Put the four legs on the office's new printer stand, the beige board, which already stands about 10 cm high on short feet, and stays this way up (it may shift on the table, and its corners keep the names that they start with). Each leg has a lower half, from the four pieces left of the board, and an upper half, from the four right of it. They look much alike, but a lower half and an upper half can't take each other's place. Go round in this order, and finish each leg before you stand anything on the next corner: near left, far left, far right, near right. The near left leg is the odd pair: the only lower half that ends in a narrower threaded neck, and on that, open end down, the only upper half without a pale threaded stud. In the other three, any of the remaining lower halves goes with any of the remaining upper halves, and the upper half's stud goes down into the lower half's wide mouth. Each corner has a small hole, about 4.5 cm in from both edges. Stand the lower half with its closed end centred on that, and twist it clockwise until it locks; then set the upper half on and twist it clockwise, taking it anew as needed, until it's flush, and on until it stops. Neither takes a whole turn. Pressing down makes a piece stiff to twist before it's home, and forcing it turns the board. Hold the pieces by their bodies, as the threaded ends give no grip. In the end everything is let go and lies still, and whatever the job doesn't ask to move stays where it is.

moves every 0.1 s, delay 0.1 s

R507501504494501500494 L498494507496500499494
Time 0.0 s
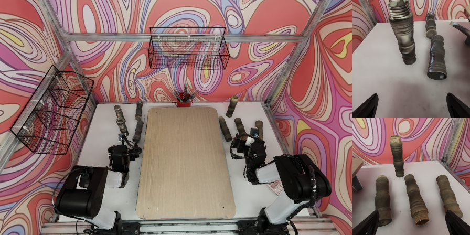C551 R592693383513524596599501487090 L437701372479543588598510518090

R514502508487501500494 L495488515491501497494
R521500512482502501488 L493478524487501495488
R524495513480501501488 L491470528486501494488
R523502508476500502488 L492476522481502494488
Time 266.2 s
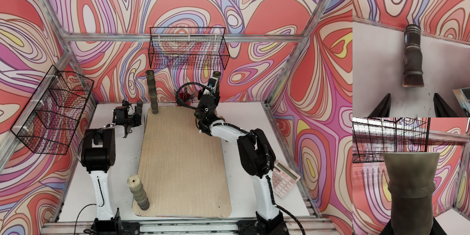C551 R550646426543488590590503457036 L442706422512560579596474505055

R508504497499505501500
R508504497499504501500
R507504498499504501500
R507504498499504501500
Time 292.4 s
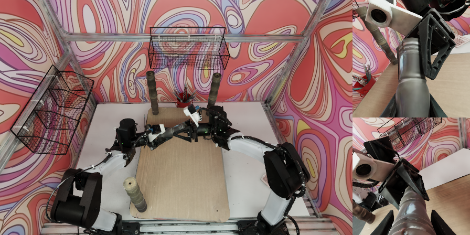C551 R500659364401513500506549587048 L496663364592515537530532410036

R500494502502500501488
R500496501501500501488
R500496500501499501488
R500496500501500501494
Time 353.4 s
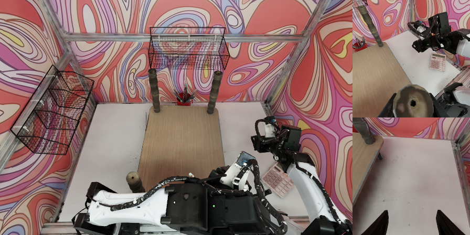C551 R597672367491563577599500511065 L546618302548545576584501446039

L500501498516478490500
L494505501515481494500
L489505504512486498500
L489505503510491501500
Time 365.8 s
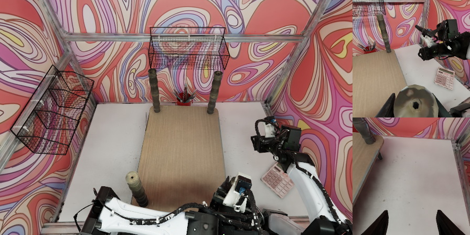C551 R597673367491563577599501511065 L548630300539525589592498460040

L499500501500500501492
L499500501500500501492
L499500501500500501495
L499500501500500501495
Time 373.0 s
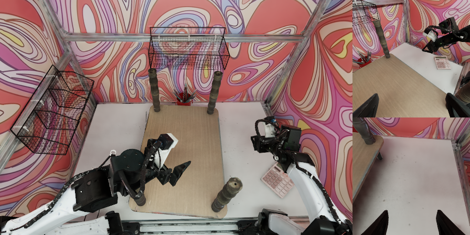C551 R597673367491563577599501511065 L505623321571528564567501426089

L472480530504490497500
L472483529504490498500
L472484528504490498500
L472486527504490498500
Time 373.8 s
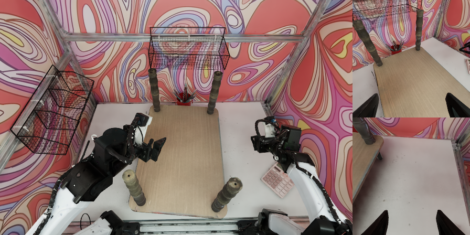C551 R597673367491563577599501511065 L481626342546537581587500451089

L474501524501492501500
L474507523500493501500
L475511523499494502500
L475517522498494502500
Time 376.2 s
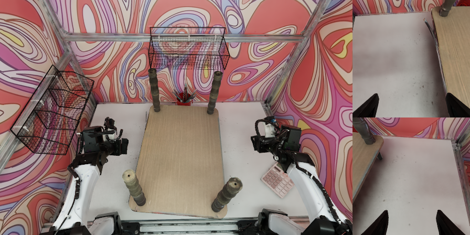C551 R597673367491563577599501511065 L437673360508567574600496492089

L489497514507499503500
L489497514507499504500
L491495513507500504500
L493493512507500503500
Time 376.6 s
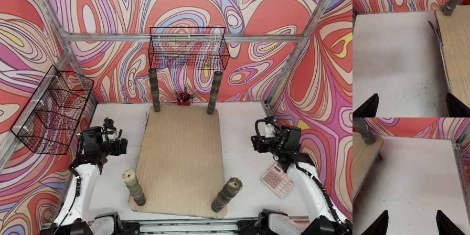C551 R597673367491563577599501511065 L435675361507568573600497493089

L493491511507500503500
L493492511507500503500
L494492511507500503500
L494492511507500503500
L495492510507500503500
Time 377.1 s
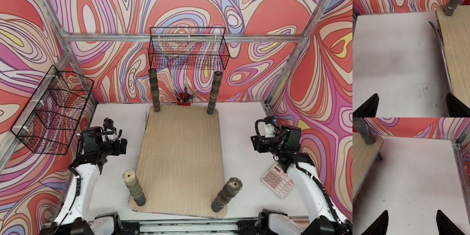C551 R597673367491563577599501511065 L434674362506566574600498493089

L496492508506500502500
L498494506504500501500
L499496504
L500498502
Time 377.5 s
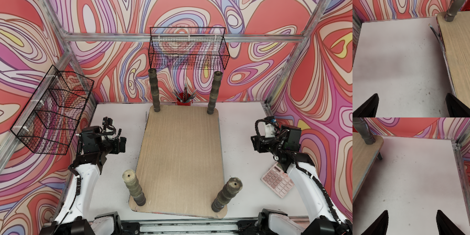C551 R597673367491563577599501511065 L433673364505563577600500493089

hold
hold
hold
hold
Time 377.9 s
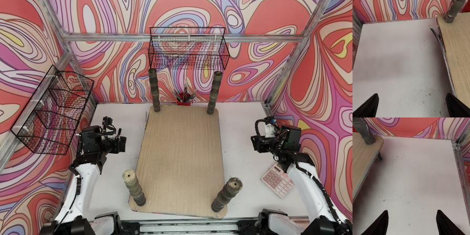C551 R597673367491563577599501511065 L433673364505563578600500493089

hold
hold
hold
hold
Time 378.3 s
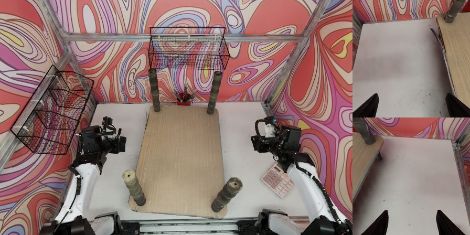C551 R597673367491563577599501511065 L433673364505563578600500493089

hold
hold
hold
hold
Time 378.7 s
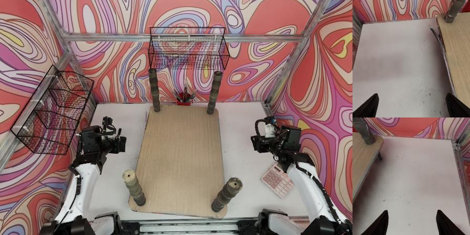C551 R597673367491563577599501511065 L433673364505563578600500493089

hold
hold
hold
hold
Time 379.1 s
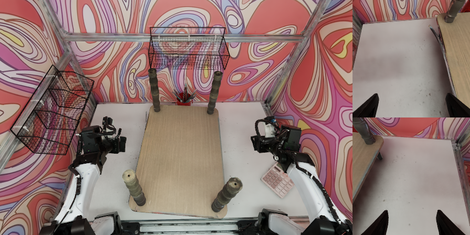C551 R597673367491563577599501511065 L433673364505563578600500493089

done
